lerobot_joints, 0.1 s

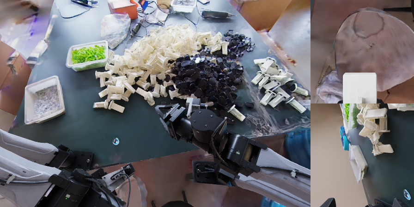R joints 59 37 22 -5 7 95, 157 -70 186, 57 74 -36, -26 -26 -93, 59. L joints -113 83 53 -60 2 -62, -86 101 69, -1 2 -100, -78 -63 -1, 29. Camera -42 -83 622, 48 8 -87, 9 -100 -4
{"right_j1.pos": 59.4, "right_j2.pos": 36.6, "right_j3.pos": 21.6, "right_j4.pos": -5.3, "right_j5.pos": 6.9, "right_j6.pos": 94.8, "right_grip.pos": 64, "left_j1.pos": -112.8, "left_j2.pos": 82.5, "left_j3.pos": 52.7, "left_j4.pos": -60.3, "left_j5.pos": 1.8, "left_j6.pos": -61.6, "left_grip.pos": 32}

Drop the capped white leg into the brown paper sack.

{"right_j1.pos": 59.2, "right_j2.pos": 36.6, "right_j3.pos": 21.3, "right_j4.pos": -6.8, "right_j5.pos": 7.2, "right_j6.pos": 95.1, "right_grip.pos": 65, "left_j1.pos": -126.7, "left_j2.pos": 87.6, "left_j3.pos": 45.7, "left_j4.pos": -47.6, "left_j5.pos": -0.2, "left_j6.pos": -55.9, "left_grip.pos": 0}
